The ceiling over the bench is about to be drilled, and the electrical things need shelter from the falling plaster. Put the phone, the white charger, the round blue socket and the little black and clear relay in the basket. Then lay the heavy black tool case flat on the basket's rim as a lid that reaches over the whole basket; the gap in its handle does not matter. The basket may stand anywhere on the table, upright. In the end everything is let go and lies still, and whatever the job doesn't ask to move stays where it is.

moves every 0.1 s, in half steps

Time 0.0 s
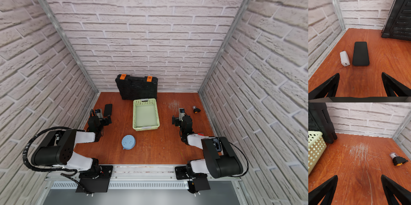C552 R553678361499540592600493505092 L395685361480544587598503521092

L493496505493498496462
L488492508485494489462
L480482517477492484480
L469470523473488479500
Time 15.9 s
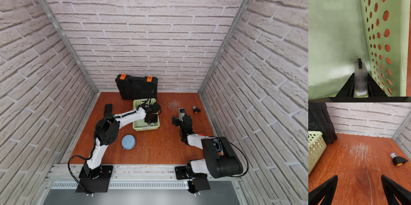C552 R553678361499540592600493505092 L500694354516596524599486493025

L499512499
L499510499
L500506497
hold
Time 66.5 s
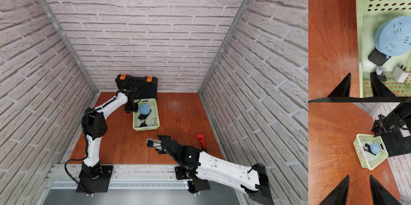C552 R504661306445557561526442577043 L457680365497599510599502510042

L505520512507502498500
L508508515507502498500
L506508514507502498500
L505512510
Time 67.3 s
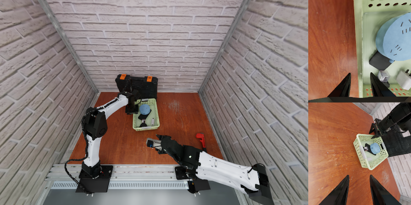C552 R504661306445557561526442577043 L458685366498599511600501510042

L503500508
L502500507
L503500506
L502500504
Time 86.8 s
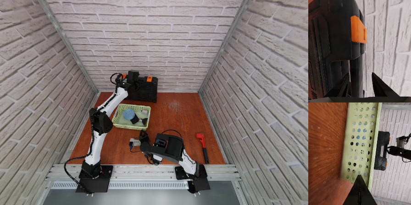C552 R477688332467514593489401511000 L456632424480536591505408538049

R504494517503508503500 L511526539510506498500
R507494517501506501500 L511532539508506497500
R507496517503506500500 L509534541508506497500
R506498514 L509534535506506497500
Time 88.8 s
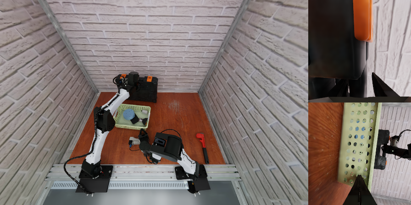C552 R477687334469513594489401510000 L457637433483530594505405531049

hold
hold
hold
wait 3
L499504499499498501495
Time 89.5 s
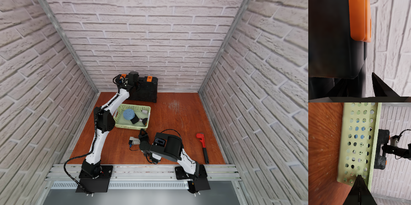C552 R477687334470513594490401510000 L457636433483529594505405530048

L499504499499498501495
L499502499499498501495
L499502499500498500495
L499500499500498500495
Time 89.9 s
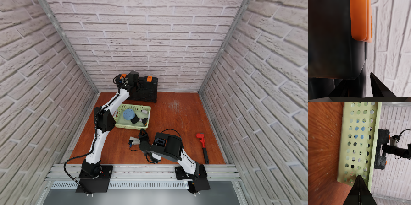C552 R477687334470513594490401510000 L457636433483529594505405530041

L499502499499500501495
L500502497500500500495
L500502497500500500495
L500502497500500500495
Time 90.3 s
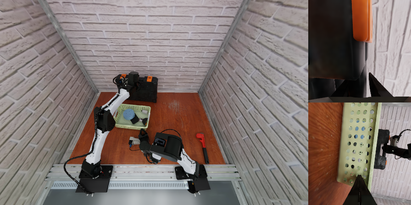C552 R477687334470513594490401510000 L457637433482529594505405531035

L501500499500500500495
L500496500500500500495
L501494499501500499495
L500494500501500499495
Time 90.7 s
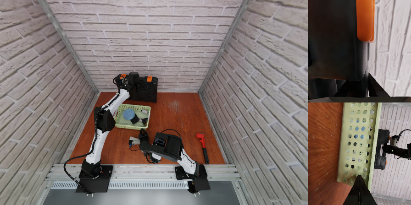C552 R477687334470513594490401510000 L457637433482530594505405531029

L500494500501500499495
L500494500501500499495
L500494500501500499495
L500496494497500500508
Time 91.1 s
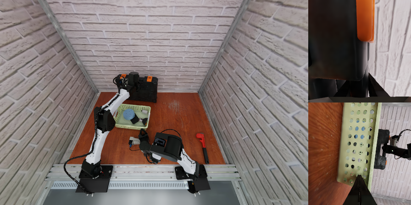C552 R477687334470513594490401510000 L457637433482530594505405531029

L499498489
L497500479492500500500
L497500468486500501500
L493502456479500503500
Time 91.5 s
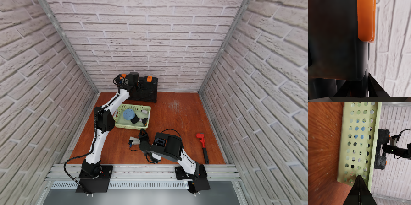C552 R477687334470513594490401510000 L457637433483530594504405531029

L490504442472500504500
L485506430465498506500
L483508420461498508500
L481514410455498511500
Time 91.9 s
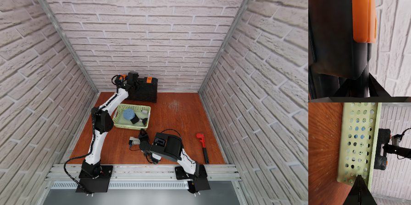C552 R477687334470513594490401510000 L456637428483537591504408538032

L479518401450498511508
L477524394447498511500
L477530388443500513500
L477536385441500512508
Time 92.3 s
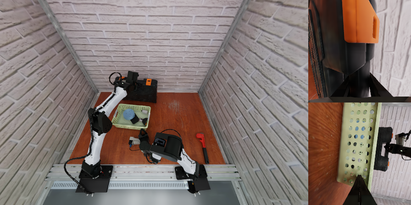C552 R477687334470513594490401510000 L455637420482548586505414550035

L477544382438500512500
L475552378437500513500
L477558377435502512508
L476566374434502513500
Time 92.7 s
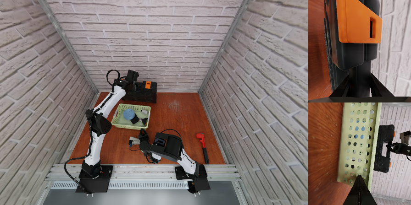C552 R477687334470513594490401510000 L454638411480560578506422562038

L475572372433502512500
L477578377433502512508
L477584377431502511500
L480586382431504511500
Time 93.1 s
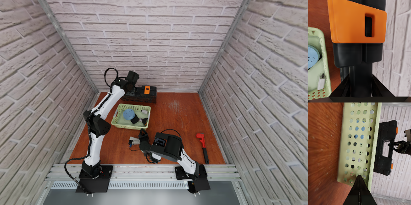C552 R477687334470513594490401510000 L452643399478573565509436576039

L483582393438504509500
L487562421454502507500
L490542451470498503500
L494522473483498501500
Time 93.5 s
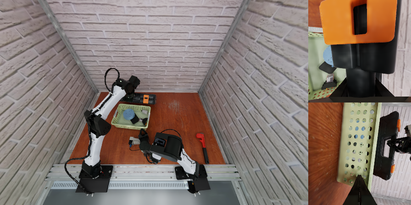C552 R477687334470513594490401510000 L450654385476587542513460591038

L495512485490498502500
L497508489494498500500
L497504494499498501500
L497498500501498501500
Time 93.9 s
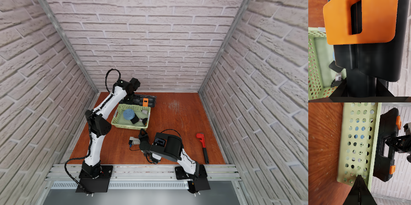C552 R477687334470513594490401510000 L450658379475591533513470594038

L499490507506498500500
L501486511508498500500
L501486511508498500500
L501486511508498500500
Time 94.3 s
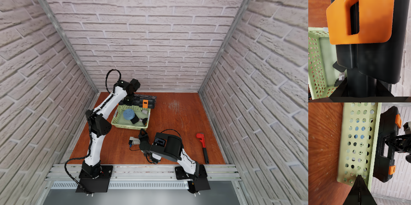C552 R477687334470513594490401510000 L449659377474592529513474596038

L502484515511500499500
L501482520514500499500
L501480523516498501500
L503474527518500498500
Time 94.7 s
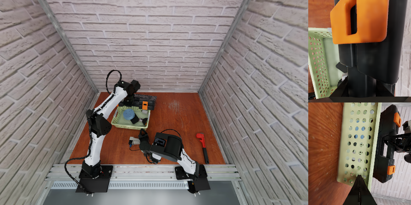C552 R477687334470513594490401510000 L449661375473593525513478597038

L506468532521500497500
L506470532521500497500
L506470532521500497500
L506470529520500496500
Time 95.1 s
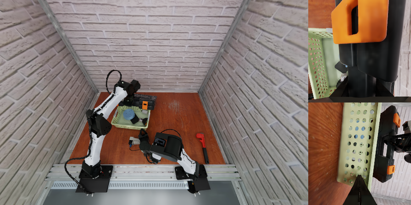C552 R477687334470513594490401510000 L449661376473593526513477596038

L504472525517500496500
L505476518514500496500
L503480508508500497500
L502484504
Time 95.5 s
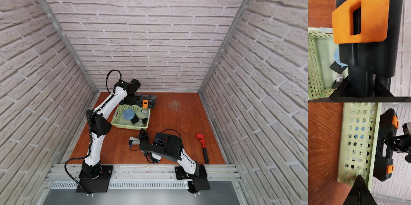C552 R477687334470513594490401510000 L449660379474591532513471595038

L500484500
L500486500
L500486500
L500486500
L500486500
L500488500
L500488500
L501488499
L501494496
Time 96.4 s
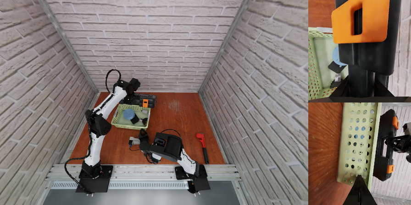C552 R477687334470513594490401510000 L450658380475591534513468594038

L498498493
L497500492
L497502492
L498502490
L498502490
L497500492
L497500492
L497502492
L497500492
L497500492496500502490
L497502492
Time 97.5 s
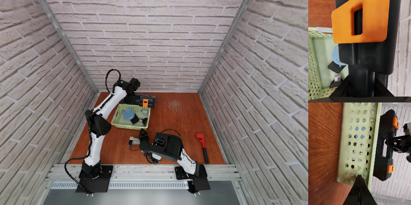C552 R477687334470513594490401510000 L450658381475590534513468594038

L497500492
L497500492
L498500493
L497506489500500500490
L495510485503498500490
L495514482504498501490
L495514482506498500490
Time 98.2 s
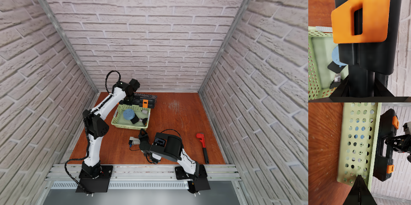C552 R477687334470513594490401510000 L450658380476590536513466593038

L492516482507498501490
L492518479507498501490
L492518476509498502490
L492516474509498502490
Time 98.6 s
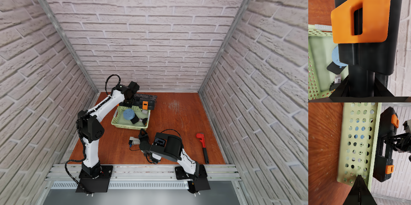C552 R477687334470513594490401510000 L449661378477588541512461591038

L490514475511496502490
L492512476513498504490
L492512476516498503490
L490512478519500506490
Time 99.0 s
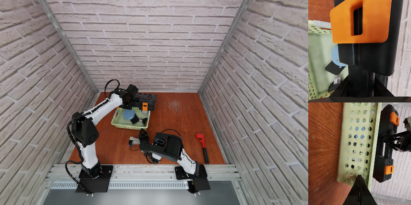C552 R477687334470513594490401510000 L449662376479587546510456589038

L490516475522498506490
L490516475523498507490
L489520474526498507490
L489522474529496507490
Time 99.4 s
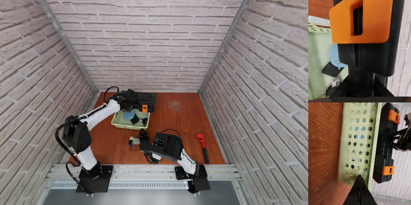C552 R477687334470513594490401510000 L449664373482580557509444582038

L487524472532496507490
L487526472533496508490
L489528474536494508490
L487532475537494507490
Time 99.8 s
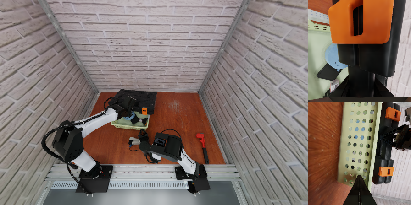C552 R477687334469513594489401510000 L449666371484572568508433574038

L489532479537494507490
L488532484537494507490
L488528486530494508490
L488528489529492507490
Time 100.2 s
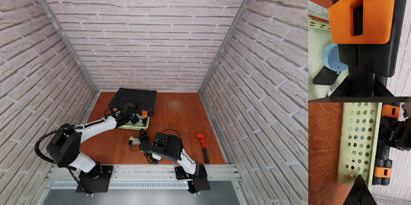C552 R477687334469513594489401510000 L449670368485560579507421561038

L488526489527492506490
L488526489526492507490
L488524492524492506490
L488524492522492506490
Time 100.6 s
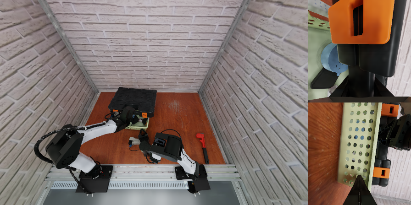C552 R477687334469513594489401510000 L449671367485553583506416554038

L488522495520492507490
L488522495519492506490
L488520495516492506490
L487518496515492508490
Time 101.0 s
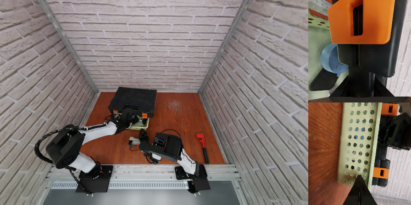C552 R477687334469513594489401510000 L449672367486550585506414551038

L489518498513492506490
L489516498512492508490
L489516498512492508490
L489516498512492508490
L489516498512492508490
L489516498512492508490
L489516498512492508490
L489516498512492508490
L489516498512492508490
L489516498512492508490
L489516498512492508490
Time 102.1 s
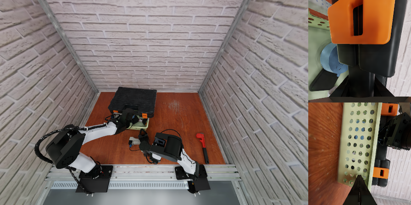C552 R477687334469513594489401510000 L449672367486550586506414551038

L488514492512492508490
L488510486510492507490
L486506479509494508490
L486502474507494507490
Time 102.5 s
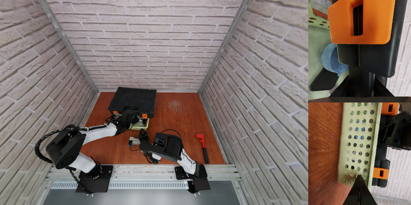C552 R477687334469513594489401510000 L449672366485548586505413549038

L485500463507496507490
L485496457506496505490
L486496453506496505490
L486496450506498505490
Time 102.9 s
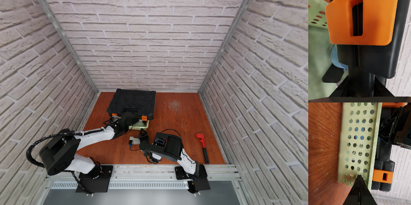C552 R477687334469513594490401510000 L448672359486549586505413550038

L485500448505498507490
L486500447506498505490
R498500496 L487500448506498505490
R498500496 L487502448505498507490
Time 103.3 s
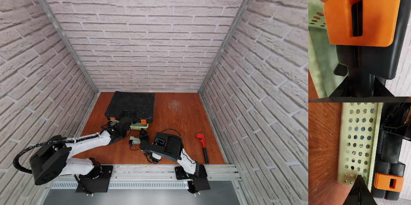C552 R478687335470513595490401510000 L447672351488549586504413550038

R497500494 L487502448505500507490
R497500494 L489502450505500507490
R497500494 L488504465505498507490
R497500494 L490504469505498507490
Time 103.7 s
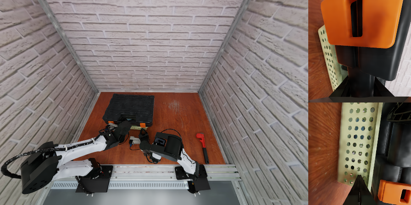C552 R478687335471513595490401510000 L446671344489549586504413550038

R496500496 L492504474505498507490
L492504474505498507490
L492504476505500507490
L492504479505500507490
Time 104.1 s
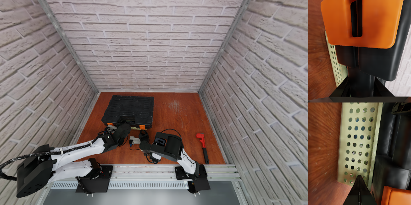C552 R478687335471513595490401510000 L446671340489549586504413550038

L493504481505500507490
L495502485505498507490
L495504485505498507490
L496502483505498507490
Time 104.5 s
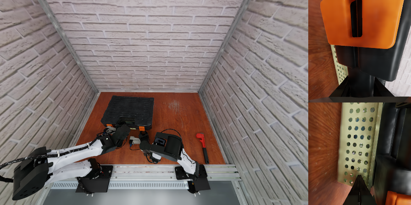C552 R478687335471513595490401510000 L445671338491549586505413550038

L498502485505498507490
L498502490505496507490
L498502493505496507490
L498502496505494507490
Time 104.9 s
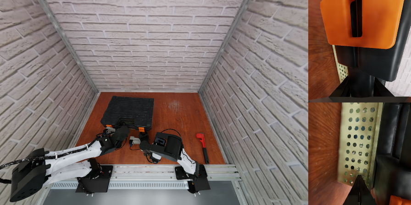C552 R478687335471513595490401510000 L445672337491549587505413550038

L498502496505494507490
L500502497505494507490
L499500499503494506490
L499500501502494504490
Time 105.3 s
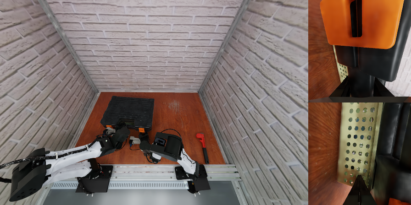C552 R478687335471513595490401510000 L445672336491548587506413549038

L499500501502494504490
L499500501502494504490
hold
hold
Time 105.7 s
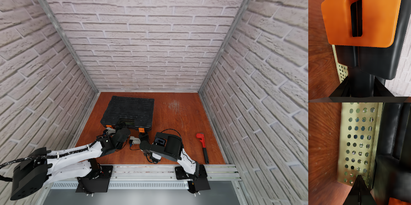C552 R478687335471513595490401510000 L445672336490547588507412547038

hold
hold
hold
L500502503499502501516
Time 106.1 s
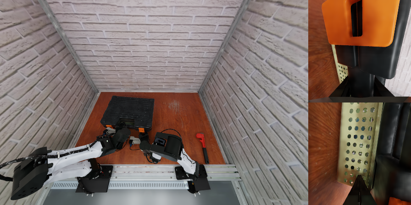C552 R478687335471513595490401510000 L445671336489546588507412547040

L500502500499502501516
L500502500499500499512
L500510500493502496500
L501512499494502495500
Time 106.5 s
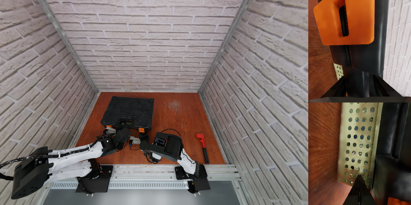C552 R478687335471513595490401510000 L445670337487543589509411545054

L503510497494502495500
R513500485 L502504483491510495500
R527500467497500500500 L501496469491518495500
R548498452491500498500 L500486452490528493500
R564488447487502499500 L497482444493532496500
